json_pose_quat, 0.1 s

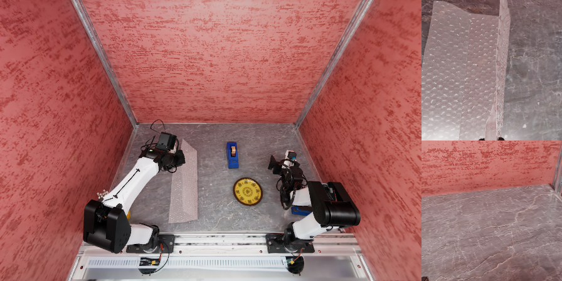R 378 -333 124, 98 -10 -19, -11 -99 -4, 94. L 328 193 174, 46 -24 -85, 15 -93 35, 8. Camera -117 54 887, 63 -1 -78, 0 -100 1
{"right": {"position": [0.378, -0.333, 0.124], "rotation": [0.018, 0.769, -0.055, 0.637], "gripper": 0.094}, "left": {"position": [0.328, 0.193, 0.174], "rotation": [0.155, 0.955, 0.116, 0.224], "gripper": 0.008}}

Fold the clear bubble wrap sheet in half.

{"left": {"position": [0.327, 0.206, 0.173], "rotation": [0.229, 0.939, 0.096, 0.239], "gripper": 0.000}}
